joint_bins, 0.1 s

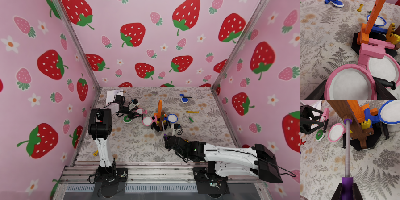R joints 71 67 37 -16 29 64, 184 -39 132, 66 41 -63, 9 -87 -48, 15. L joints -1 118 76 -28 59 58, 417 151 77, 15 -86 -49, -96 -25 14, 70. Camera -118 62 886, 63 0 -78, -1 -100 -1

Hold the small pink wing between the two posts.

128 128 128 128 128 128 0 123 121 119 140 124 117 75
